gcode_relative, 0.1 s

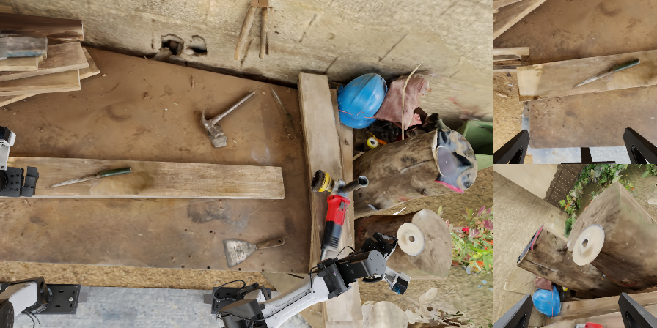R 144 -653 340, 35 -92 -18, -55 -4 -83, 84. L 278 351 305, 48 0 -88, -2 -100 -1, 95. Camera 14 11 1147, 38 -25 -89, 1 -96 28

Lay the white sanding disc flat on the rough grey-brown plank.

T1 G91 G1 X-0.5 Y-0.4 Z0.0 A0.0 B-0.1 C0.1 S83.7
